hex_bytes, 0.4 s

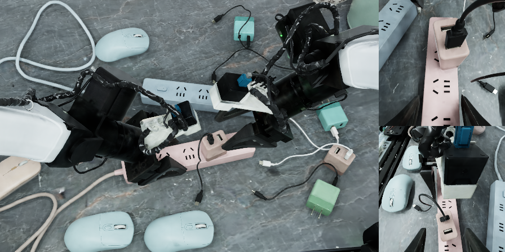R 58 622 351, -76 63 -14, -19 -1 98, 47. L -27 696 343, 68 72 15, 23 -3 -97, 58. Camera 724, 0 87 50, 100 0 0

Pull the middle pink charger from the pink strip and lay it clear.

7247F09758087FF8047737A87F984F800800800607
